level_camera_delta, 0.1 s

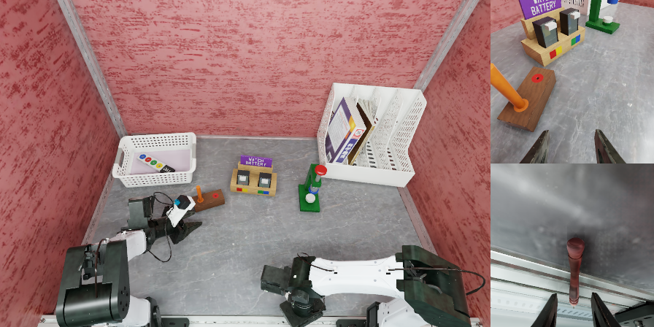R 176 860 152, 12 96 -26, 89 1 45, 37. L -144 804 436, 74 45 50, 56 0 -83, 45. Camera 884, 2 77 64, 100 -2 0

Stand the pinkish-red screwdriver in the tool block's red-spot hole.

R499506500500502499499 L500500500500500500501
